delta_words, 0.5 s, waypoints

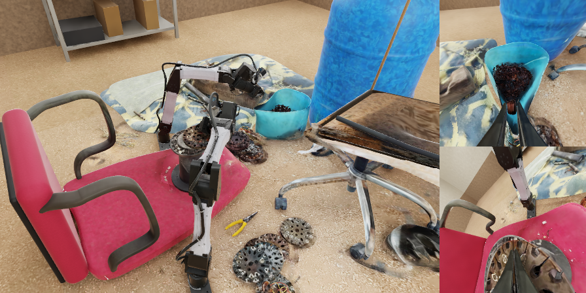R -90 777 1087, -67 40 63, 70 62 35, 0. L 215 818 1452, 74 53 41, 46 4 -88, 14. Camera 1112, 0 63 78, 100 0 0

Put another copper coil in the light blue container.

R right 2 down 24 away 1 tipnear 4 cw 1 L right 74 down 12 away 30 cw 3 tipright 2 close 14
